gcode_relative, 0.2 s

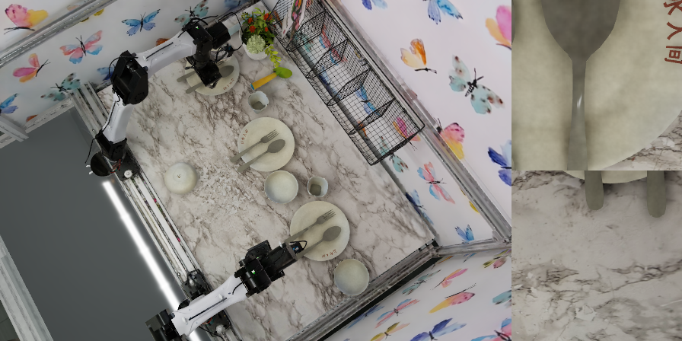R 247 -295 171, 25 10 -96, -10 -99 -13, 66. L 412 358 89, -4 -1 -100, 1 -100 1, 86. Camera 197 -303 1445, 13 20 -97, 84 -54 0

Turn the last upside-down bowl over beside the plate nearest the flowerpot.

T1 G91 G1 X2.0 Y28.6 Z-7.4 A3.5 B0.2 C2.5 S56.1
T2 G91 G1 X-18.9 Y-15.4 Z16.9 A-1.4 B-1.4 C1.6 S92.8
